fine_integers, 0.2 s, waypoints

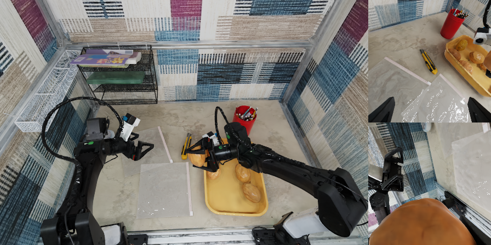R 248 22 212, 3 94 -34, -24 -33 -92, 79. L 318 216 231, 49 -70 -52, -69 -67 26, 94. Camera -133 73 885, 64 -3 -77, -4 -100 0
24816,2246,21194,-19067,2521,1268,7909,31758,21629,23078,22005,-7456,10554,9420

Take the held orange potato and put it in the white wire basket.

26266,5752,25737,-16496,1500,768,3804,29238,18810,25441,20210,-8904,9063,9420
